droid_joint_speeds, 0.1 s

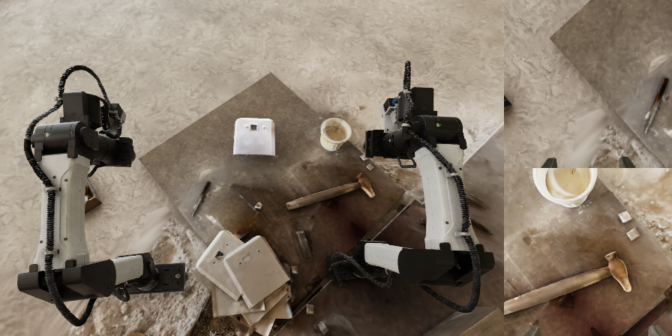R joints -6 73 85 -78 0 0, 268 -348 269, 41 -4 -91, -10 -99 0, 67. L joints 4 76 92 -82 3 7, 271 329 286, 40 -2 -92, -7 -100 -1, 39. Camera -118 23 920, 47 -3 -88, -6 -100 1

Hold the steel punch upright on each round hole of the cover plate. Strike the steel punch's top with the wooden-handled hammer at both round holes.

[0.37, -0.13, -0.50, 0.26, 0.45, 0.93, 0.30, -0.45, -0.01, -0.35, 0.15, -0.15, -0.26, 0.60]
